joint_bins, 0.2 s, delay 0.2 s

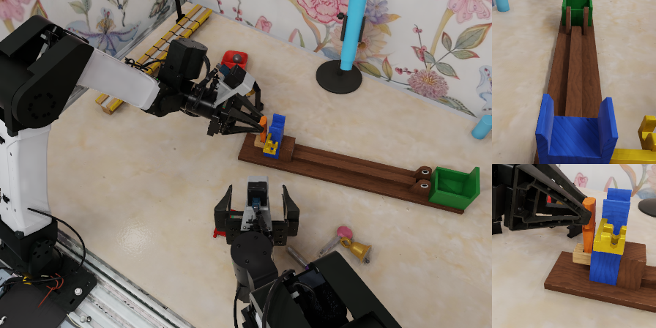R joints 59 116 34 74 28 3, 299 38 83, 85 51 -13, 51 -86 2, 93. L joints -5 116 60 21 64 31, 431 117 94, 29 -92 -27, -95 -30 3, 23. Camera -7 -140 714, 46 30 -83, 54 -84 -1

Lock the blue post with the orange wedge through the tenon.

128 128 128 128 128 128 255 128 132 128 132 129 127 0
